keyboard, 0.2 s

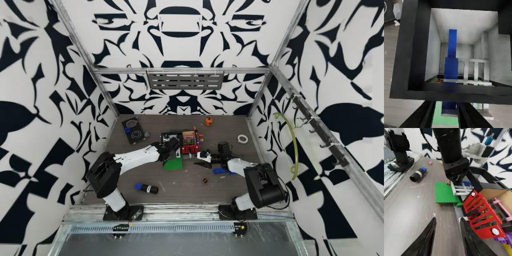R 35 771 388, -93 35 13, 4 -24 97, 43. L -140 798 441, -8 86 50, 99 3 13, 38. Camera 891, 1 77 63, 100 -1 0

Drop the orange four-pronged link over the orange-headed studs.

R> x1 L> d1 r19 s15 k2 e4 j1
